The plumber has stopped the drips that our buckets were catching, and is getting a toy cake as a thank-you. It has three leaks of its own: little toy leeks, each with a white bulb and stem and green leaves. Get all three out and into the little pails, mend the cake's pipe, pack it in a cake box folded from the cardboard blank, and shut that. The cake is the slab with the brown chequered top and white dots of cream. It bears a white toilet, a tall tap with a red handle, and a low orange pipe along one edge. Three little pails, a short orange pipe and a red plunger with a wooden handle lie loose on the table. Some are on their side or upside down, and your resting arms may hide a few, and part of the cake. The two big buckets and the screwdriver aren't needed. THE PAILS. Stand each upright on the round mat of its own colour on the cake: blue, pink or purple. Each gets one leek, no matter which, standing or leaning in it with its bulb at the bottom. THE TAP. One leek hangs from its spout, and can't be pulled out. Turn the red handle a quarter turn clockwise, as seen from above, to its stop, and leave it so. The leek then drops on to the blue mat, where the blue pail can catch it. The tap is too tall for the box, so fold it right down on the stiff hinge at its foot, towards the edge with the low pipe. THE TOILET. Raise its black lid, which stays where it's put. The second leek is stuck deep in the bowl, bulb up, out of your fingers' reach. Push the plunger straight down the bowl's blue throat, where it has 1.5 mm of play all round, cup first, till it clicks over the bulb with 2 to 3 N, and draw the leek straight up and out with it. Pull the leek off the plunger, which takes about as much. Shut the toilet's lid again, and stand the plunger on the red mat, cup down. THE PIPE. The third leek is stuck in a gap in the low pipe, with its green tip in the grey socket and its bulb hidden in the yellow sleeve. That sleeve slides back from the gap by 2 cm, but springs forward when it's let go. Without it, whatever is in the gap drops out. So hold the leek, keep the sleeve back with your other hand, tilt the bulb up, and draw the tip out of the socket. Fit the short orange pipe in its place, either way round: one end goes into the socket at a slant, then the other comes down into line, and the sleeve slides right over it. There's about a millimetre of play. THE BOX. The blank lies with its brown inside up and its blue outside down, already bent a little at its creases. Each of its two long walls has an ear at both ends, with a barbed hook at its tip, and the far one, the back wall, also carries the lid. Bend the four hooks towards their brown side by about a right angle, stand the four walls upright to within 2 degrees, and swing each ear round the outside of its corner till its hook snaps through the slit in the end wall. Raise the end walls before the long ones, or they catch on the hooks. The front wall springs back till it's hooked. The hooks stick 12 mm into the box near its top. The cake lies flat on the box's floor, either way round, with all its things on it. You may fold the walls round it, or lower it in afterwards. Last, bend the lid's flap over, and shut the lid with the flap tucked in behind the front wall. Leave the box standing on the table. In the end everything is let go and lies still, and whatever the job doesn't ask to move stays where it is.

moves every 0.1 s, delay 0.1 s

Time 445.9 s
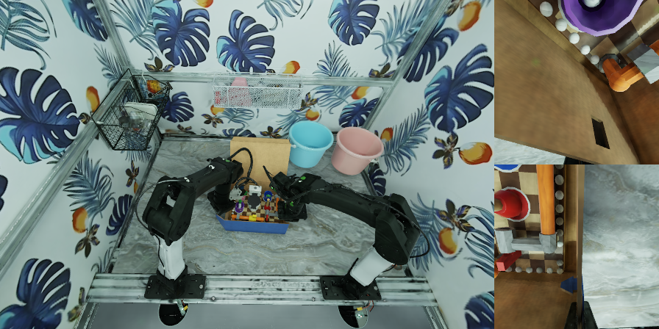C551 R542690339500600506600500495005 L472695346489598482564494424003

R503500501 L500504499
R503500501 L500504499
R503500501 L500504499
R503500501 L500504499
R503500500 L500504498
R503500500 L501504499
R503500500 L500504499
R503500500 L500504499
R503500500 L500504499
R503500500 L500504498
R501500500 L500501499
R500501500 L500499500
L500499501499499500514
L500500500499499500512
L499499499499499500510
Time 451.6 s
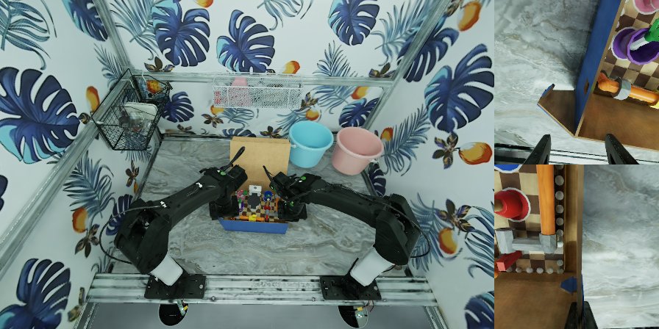C551 R541690339501600506600500495005 L479686338501600505598498520049

L494496502504498502500
L494496502504499502500
L494496502504499502500
L494496502504499502500
L494496502504499502500
L494496502504499502500
L495497501504499501500
L496498501503499501500
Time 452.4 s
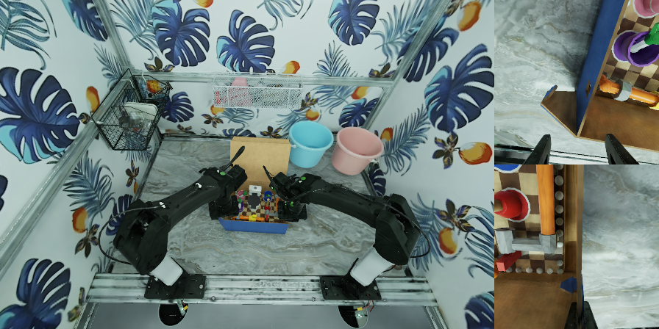C551 R542690339501600506600500495005 L479686338501600507598498520049

L498499500
hold
hold
hold
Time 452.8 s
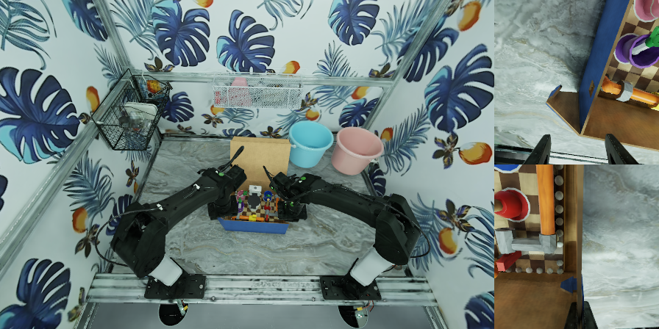C551 R542690339501600506600500495005 L478685338500600508598498521049

hold
L498506501500499500496
L497510501
L496513501
L498510502501499499500
L499509503
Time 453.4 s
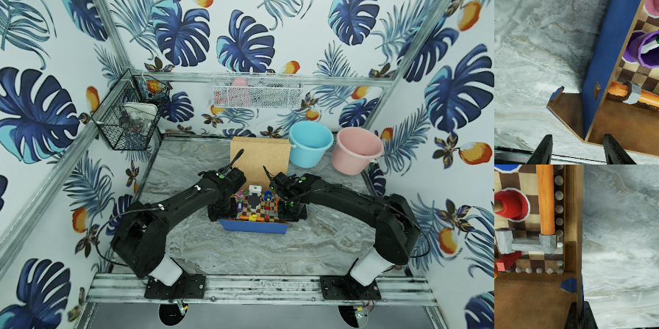C551 R542690339501600506600500495005 L477689337499600507598499521046

L500508504
L499508503
L499509502
L498507501
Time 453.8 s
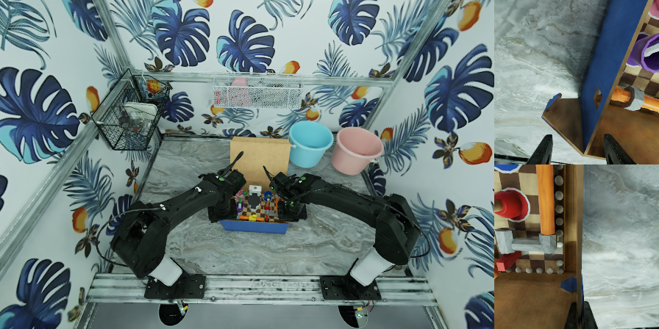C551 R542690339501600506600500495005 L477691338500600510598498521046

L498505500
L498503500
L497503499
L497503499
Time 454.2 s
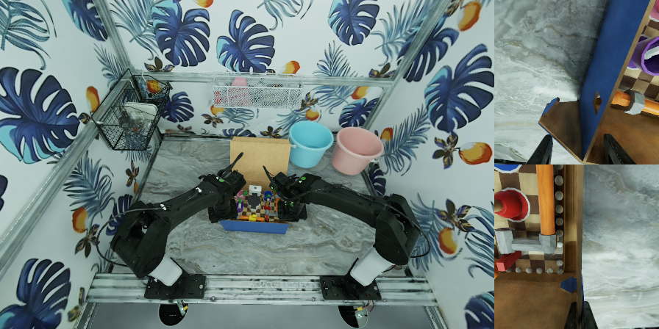C551 R542690339501600506600499495005 L477692339500599510598497521046

L497503499
L497502499
L497502499
L498502499
L498502499
L498502499
L498502499
L498502499
L498502499
L499502499
hold
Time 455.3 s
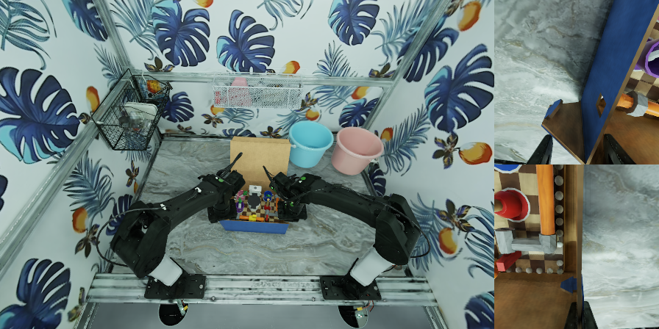C551 R542690339501600506600499495005 L477692339500600510597498522046

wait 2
L501501500498507501493
L502501502498514501493
L502501502498517501493
L502501501498518501500
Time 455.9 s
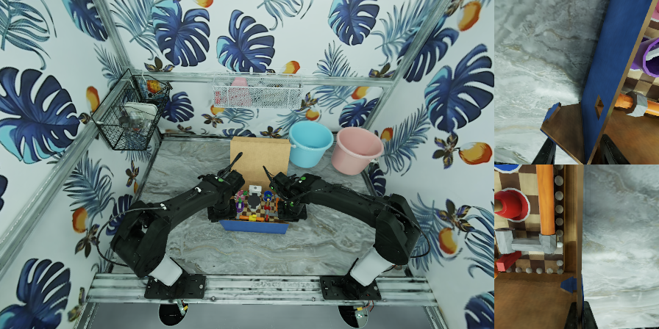C551 R542690339501600506600499495005 L477692339501599510599498517039

L503500500498517500495
L503500500498517500500
L504500500498514500495
L504500501498511500500
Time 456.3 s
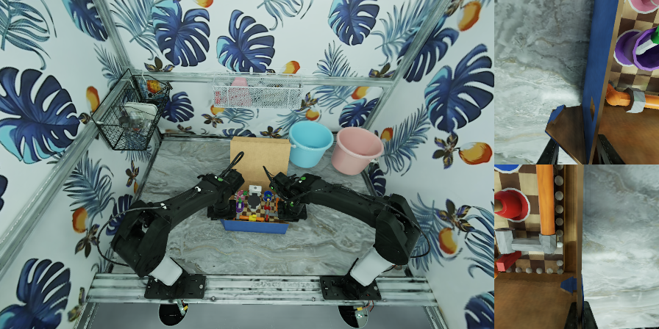C551 R542690339501600506600499495005 L477692340502599511600498502034

L505500501497507500494
L505500502497505500500
L506500502498503500494
L507499502
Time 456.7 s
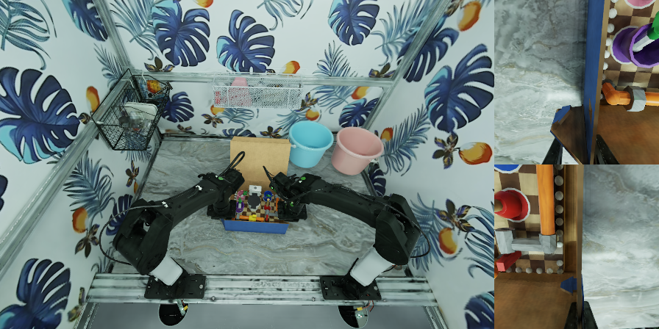C551 R542690339501600506600499495005 L477692341501600509600500496026

L508499503
L510499503
L511499503
L513499504
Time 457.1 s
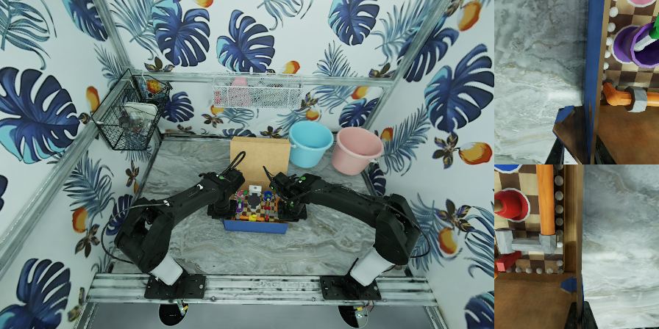C551 R542690339501600506600499495005 L477693341500600508600500496025

L513498504
L513498504
L513497504501501497500
L513497504501501497500
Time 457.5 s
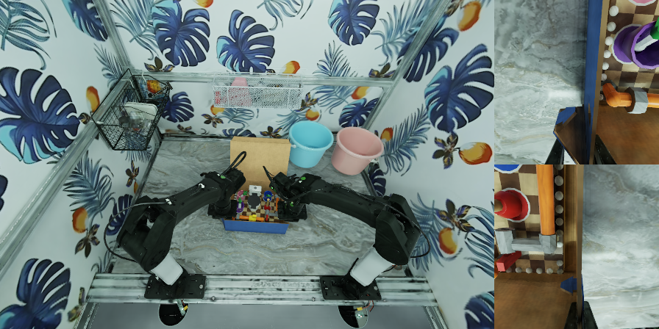C551 R542690339501600506600499495005 L477693341499600507600501496024

L513497504501501497500
L513497504501501497500
L513497504501501497500
L513497504501501497500
L511497504501501497500
L509497503502501497500
L509497503502501497500
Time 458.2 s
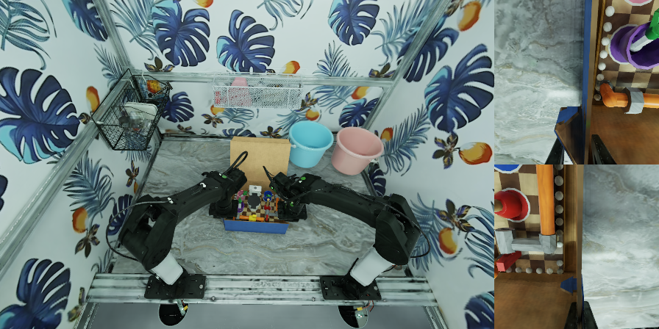C551 R542690339501600506600499495005 L478693341499600507600501496024

L509497503502500497500
L509498503501500497500
L509498503501501497500
L509497503501501497500
L509497503501501497500
L509497503501501497500
L509497503502501497500
L509497504502501497500
L508498503501501497500
L507498503
L507498503
L507498503
L507498503
L507498503
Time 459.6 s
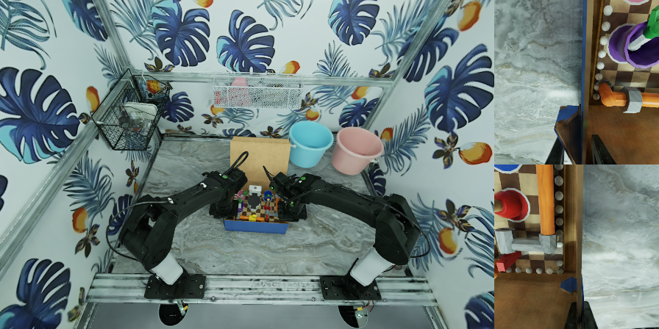C551 R542690339501600506600499495005 L478693341499600507600501495024

L506498503
L504498503
L503499502
L502499502
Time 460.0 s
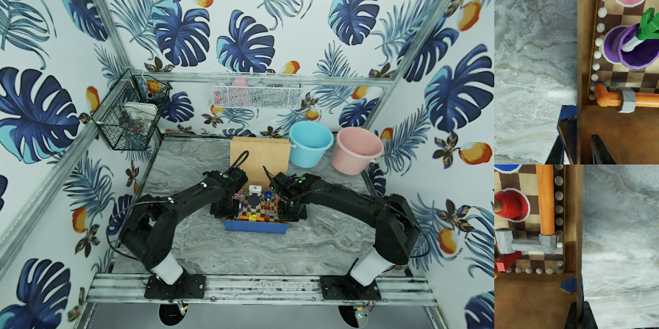C551 R542690339501600506600499495005 L479692341501600507600500495024

L502499502
L501499503501500499492
L501499503501500499492
L500500503501500499486
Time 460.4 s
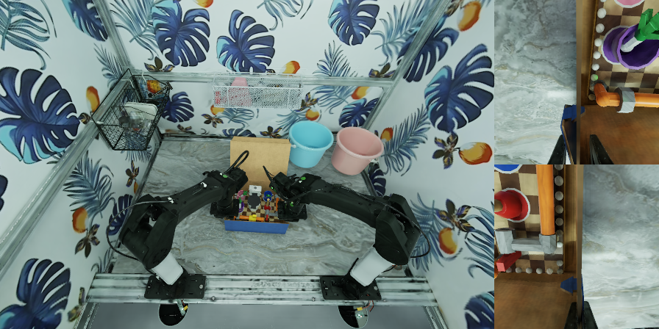C551 R542690339501600506600499495005 L479692341501600507600500495019

L499500503501500499488
L500500503501500498491
L499500503501500499494
L499500503501500499495
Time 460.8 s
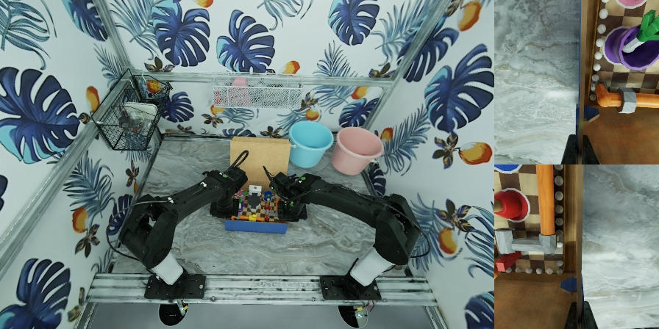C551 R542690339501600507600499495005 L479692341500600507600500495006

L499500502501500499495
L499500502
L499500502
L499500502
L499500502
L500500502
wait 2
L500500501
R500500500 L500500500
R500500500499500501515 L500500500501501499514
R500500500499500501515 L500500500501501499514
R499500498499499501512 L499500500501501500512
R496501495497499503500 L495501497
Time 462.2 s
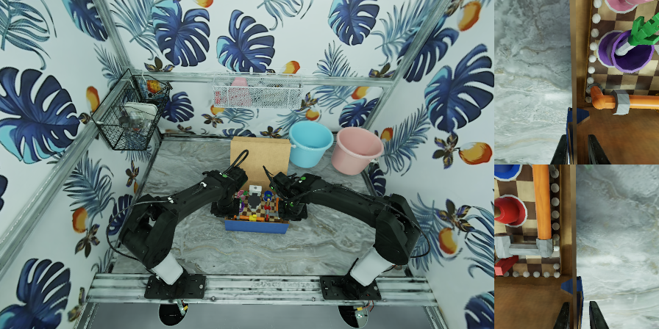C551 R543690341504599510600496494019 L480692342503600508600497494019

R494501493496499504500 L495501497
R493501492495499505500 L495501497
R493502492495499505500 L494501497
R492502492495499506500 L494501497
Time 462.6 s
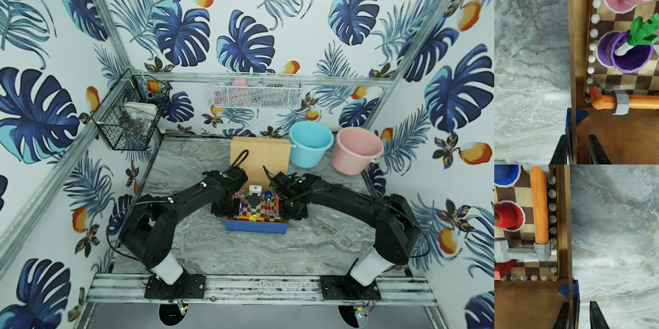C551 R543690341505599511600495494019 L480692342503600508600497494019

R492502492495499506500 L494501497
R492502491495499506500 L495501497
R493502491494499505500 L495501497
R493502491494499505500 L495501497
R493502491494499505500 L494501497
R492502491495499506500 L494501497
R492493492495499506500 L495492497
R492485492495499506500 L495483497
R492477492495499506500 L495475497
R494474490494499505500 L495467498
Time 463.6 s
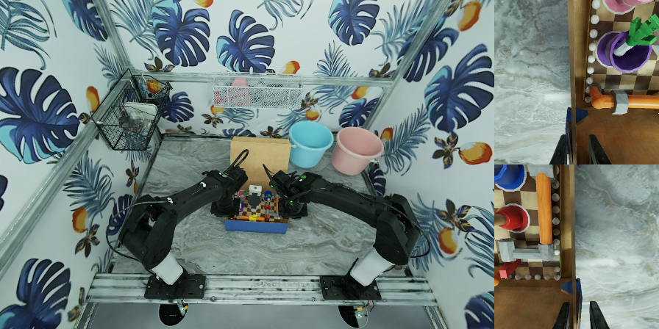C551 R542686343504599513600497494019 L481690343503600508600497494019

R499473498497493508492 L497464504504507503500
R502473508499488511492 L497465509507513504500
R504473517502483514489 L496468511510519506500
R500473522504479517491 L494470514511521508500
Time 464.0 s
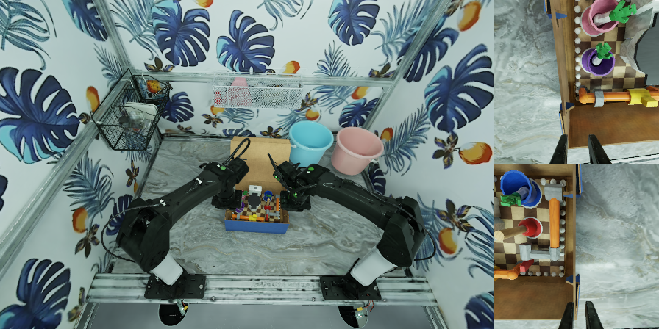C551 R544678347500599517600500496009 L483681347508599515599494487019

R495474523506475518494 L494469516513523509500
R491473525507473520500 L495468518514523509500
R488471528509472521500 L496468519515523509512
R487469530510471522500 L497468520515524508512
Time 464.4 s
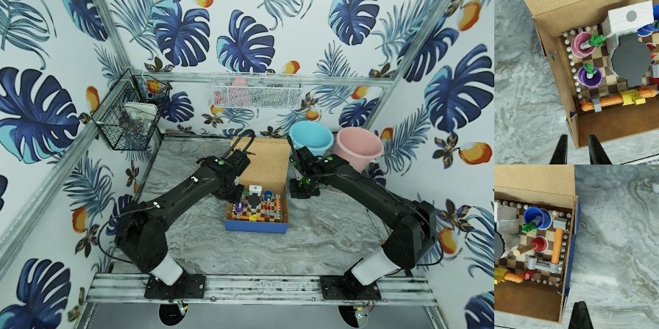C551 R549670359486596524598511513000 L484671353509596527593502463024

R485468530511470522500 L499467521516524508507
R484468530511470522500 L500466523516524507500
R483471530511469522500 L501465524517523506500
R482475531510469522500 L501464525517523506500
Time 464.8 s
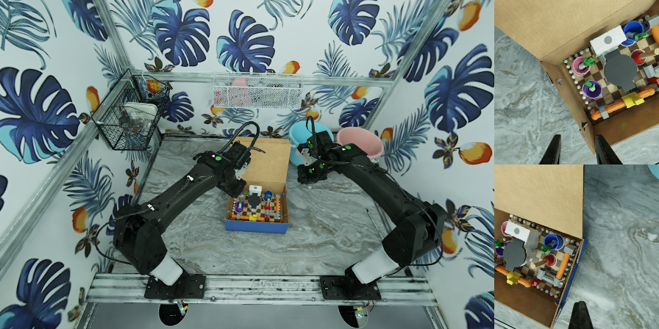C551 R552660369470590531593520531000 L487664358513592536582510444031

R482476530510469522500 L500464526517523506500
R482473530511469523500 L501464527518523505500
R483470529512469523500 L502465527517523505500
R483470527512469523500 L504466526517523504500
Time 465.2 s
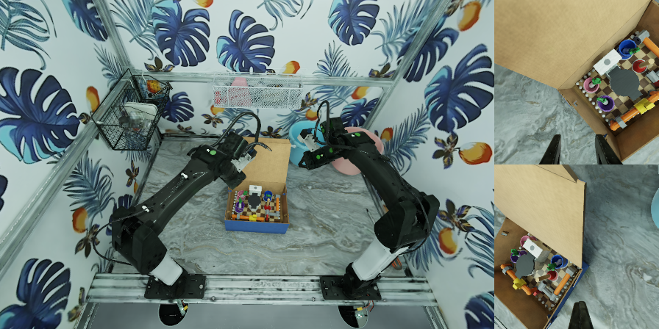C551 R553652384451580533580528553000 L488654367520586547564525427031

R484471525512469523500 L508467527516524503500
R484471523511468524500 L510471529515525503500
R483480510507474520500 L513477532514525504500
R482488498503480517500 L516483535513526505500
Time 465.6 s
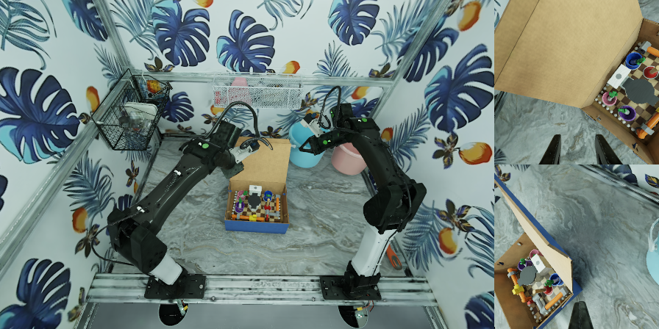C551 R554644397435569532564528571000 L489643375530578555546539420031

R480495486499485514500 L518489536512526506500
R481495488499488513500 L518490536511527506500
R483495491499490512500 L517490534511525505500
R484495493499491511500 L516491530510523504500
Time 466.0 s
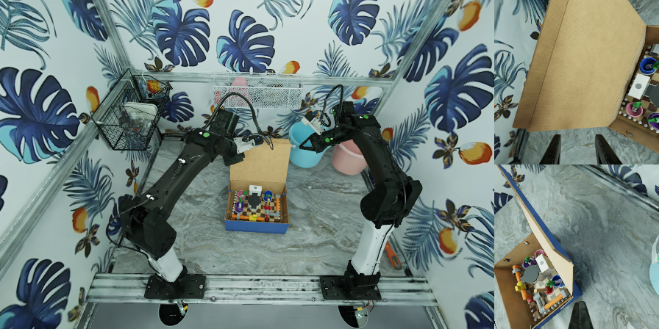C551 R554644395432567528560530574000 L494640387539574555522550416031

R484495493499491511500 L514494524508520503500
R484495494499492511500 L510497516505514502500
R484495494499492511500 L508498514504511502500
R484495494499492511500 L506499512503509502500
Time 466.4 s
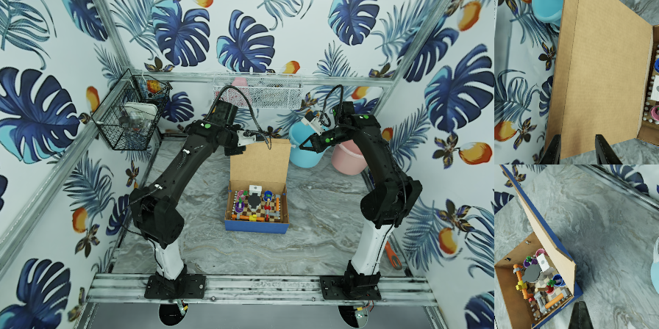C551 R554644395432568528560530574000 L497638392545572553508556418031

R485495494499492511500 L506499513502508501500
R484495494499492511500 L504502512501507502500
R484495495500492511500 L503504511500507502500
R484495495500492511500 L503505509499506502500
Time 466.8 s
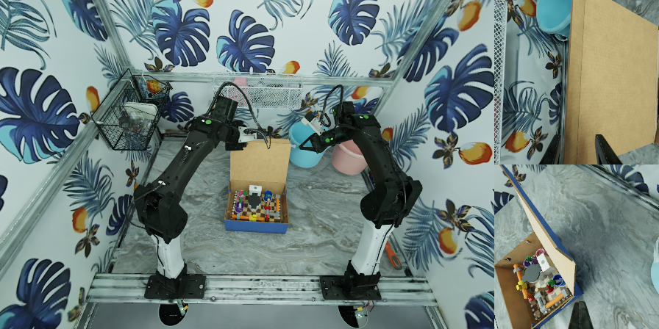C551 R554644395432568527560530574000 L499635396549569553501561421031

R484495495500492511500 L502506508499506502500
R484495495500492511500 L501507506498505502500
R485495495500492511500 L500509504497503501500
R485496495499492510500 L499509502497501501500
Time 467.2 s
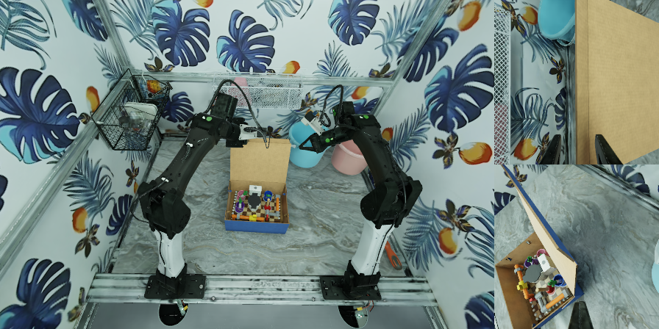C551 R553643395431567527559531575000 L500634399551568552495563422031

R487497495499493509500 L498509501496500501500
R488498496499494509500 L498510501496500501500
R489498496499495508500 L498509501496500501500
R489498496498495508500 L498509501496500501500
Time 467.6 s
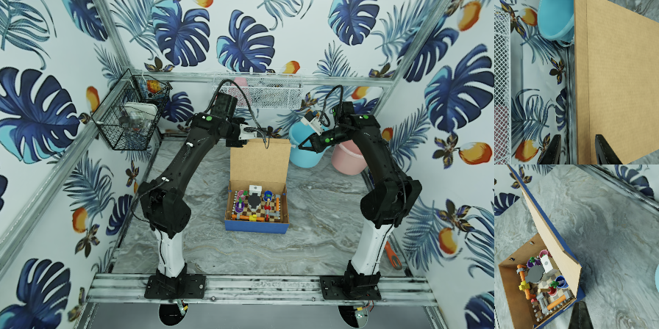C551 R552643395429565526557531576000 L500634399551568552494563423031

R490498496498495508500 L498509501496499500500
R489498496498495508500 L498509502496499500500
R489498496498495508500 L498509502496499500500
R490498496498495508500 L498509502496499500500
R490498496498495508500 L498509502496499500500
R490498496498495508500 L498509502496499500500
R490498496498495507500 L498508502496499500500
R490498496498495507500 L499506501497499500500
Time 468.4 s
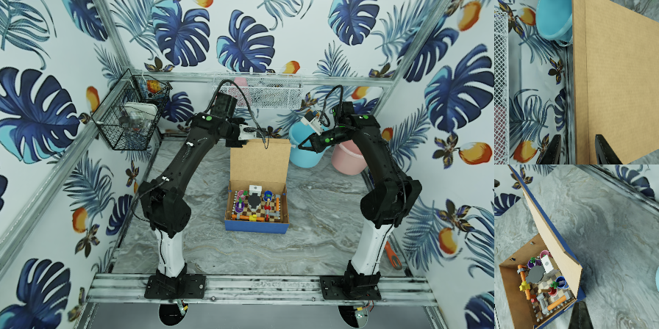C551 R552643395428565526556532576000 L500636399551569551494562422031

R491498496499496507500 L500502499
R491495496499496507500
R492495496499496506500
R492495496499496506500
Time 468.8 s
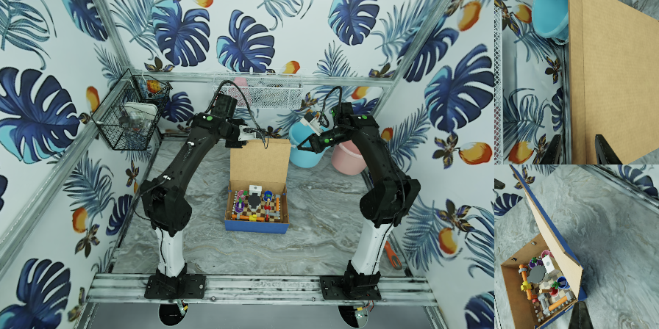C551 R552644395428565525555533576000 L500637399551570550494561421031

R492495496499497506500
R492495496500497506500
R492495496500497506500
R492495496500497506500
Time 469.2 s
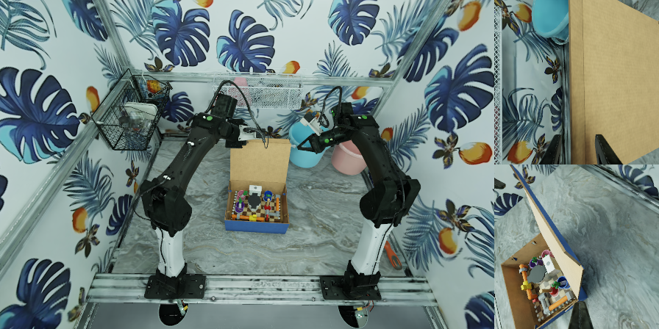C551 R552644395428565524555533577000 L500637399551570550495560420031

R492494496499497506500
R492494496499497506500
R493494496499497505500
R494495496499497505500
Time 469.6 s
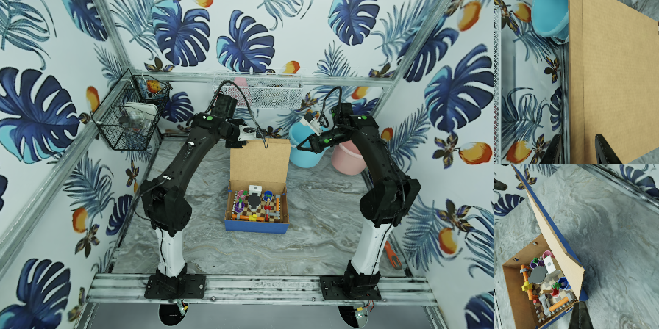C551 R551644395427564524554534577000 L500637399551570550495560420031

R494495497500497505500
R494495497500498504500
R495496497500498504500
R495496497500498504500
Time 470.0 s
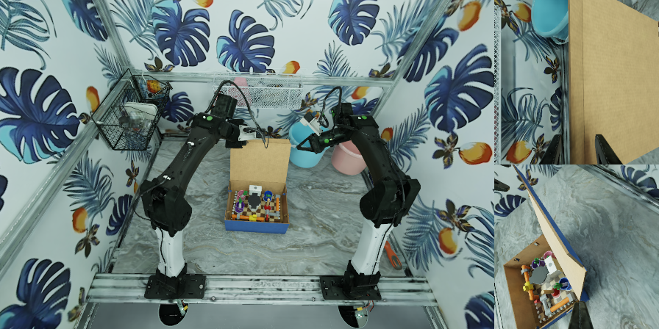C551 R551644395426563524554534577000 L500637399551570550495560420031

R495496497499498504500
R495496497499498504500
R495496497499498504500
R495495497499498504500
R495496496499498504500
R495495496499498504500
R495496497499498504500
R495496497499498504500
R495496497499498504500
R495496497499498504500
R495496497499498504500
R495496497499498503500
R496497497
R498498498
